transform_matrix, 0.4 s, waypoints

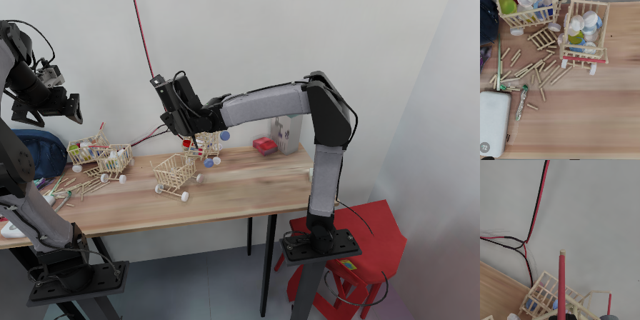R 320 38 291, 96 13 -23, 23 -85 47, 6. L 279 346 301, 46 -2 -89, -3 -100 1, 92. Camera -399 -19 610, 80 -13 -58, -16 -99 0
right matrix: 0.134 0.226 0.965 0.320 0.507 -0.852 0.129 0.038 0.851 0.472 -0.229 0.291; gripper: 0.006
left matrix: 0.890 -0.027 0.455 0.279 -0.019 -1.000 -0.022 0.346 0.456 0.011 -0.890 0.301; gripper: 0.092

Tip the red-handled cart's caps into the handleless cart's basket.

right matrix: 0.100 0.168 0.981 0.316 0.717 -0.696 0.046 0.071 0.690 0.698 -0.191 0.275; gripper: 0.000
